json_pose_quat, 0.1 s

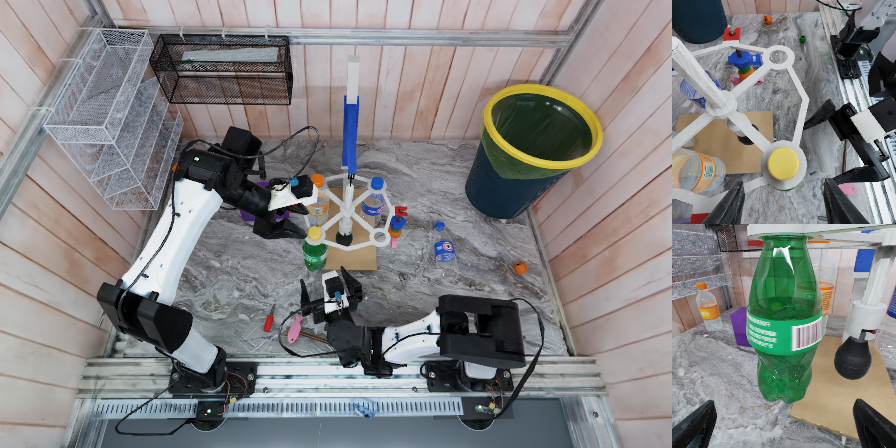R 191 42 147, 94 33 -8, 33 -94 -4, 91. L 252 84 299, -6 -74 -66, -100 6 2, 51. Camera -130 20 947, 50 -1 -86, -1 -100 1
{"right": {"position": [0.191, 0.042, 0.147], "rotation": [0.126, -0.727, -0.111, -0.665], "gripper": 0.091}, "left": {"position": [0.252, 0.084, 0.299], "rotation": [0.305, 0.627, -0.663, 0.273], "gripper": 0.051}}

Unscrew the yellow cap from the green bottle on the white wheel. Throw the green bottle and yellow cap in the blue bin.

{"right": {"position": [0.193, 0.042, 0.147], "rotation": [0.125, -0.728, -0.111, -0.665]}, "left": {"gripper": 0.050}}
